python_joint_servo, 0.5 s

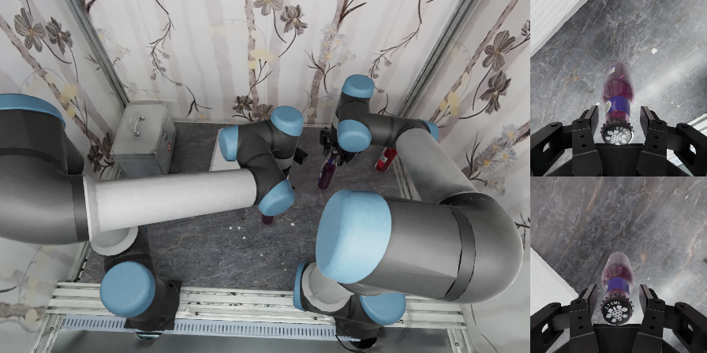R joints -189 -94 118 -114 -90 34, 442 -242 187, 0 0 -100, -69 -73 0, 48. L joints -245 -89 112 -104 -94 -25, 288 -30 187, -13 11 -99, -64 -77 0, 47. Camera -141 -14 935, 55 0 -83, 3 -100 2
right.servo_j([-3.305, -1.644, 2.067, -1.993, -1.571, 0.594])
right.gripper.move(0.048)
left.servo_j([-4.271, -1.558, 1.959, -1.812, -1.643, -0.428])
left.gripper.move(0.047)

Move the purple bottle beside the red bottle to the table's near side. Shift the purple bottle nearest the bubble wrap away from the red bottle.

right.servo_j([-3.305, -1.660, 2.031, -1.940, -1.571, 0.594])
right.gripper.move(0.000)
left.servo_j([-4.270, -1.577, 1.924, -1.755, -1.643, -0.427])
left.gripper.move(0.000)
